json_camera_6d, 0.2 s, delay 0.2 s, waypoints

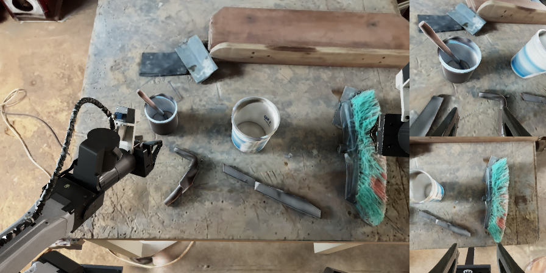R 321 -4 607, 3 -5 100, 100 5 -3, 46. L -128 13 797, 44 -39 81, 90 20 -40, 51. Camera 864, 0 -40 -92
{"right": {"position": [0.321, -0.004, 0.607], "rotation": [0.051, -0.997, -0.053, 0.998, 0.052, -0.029], "gripper": 0.046}, "left": {"position": [-0.128, 0.013, 0.797], "rotation": [0.007, -0.897, -0.442, 0.896, 0.202, -0.396], "gripper": 0.051}}

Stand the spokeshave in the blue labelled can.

{"right": {"position": [0.321, -0.004, 0.608], "rotation": [0.050, -0.997, -0.056, 0.998, 0.052, -0.033], "gripper": 0.046}, "left": {"position": [-0.117, 0.089, 0.800], "rotation": [0.371, -0.871, -0.321, 0.834, 0.465, -0.296], "gripper": 0.052}}
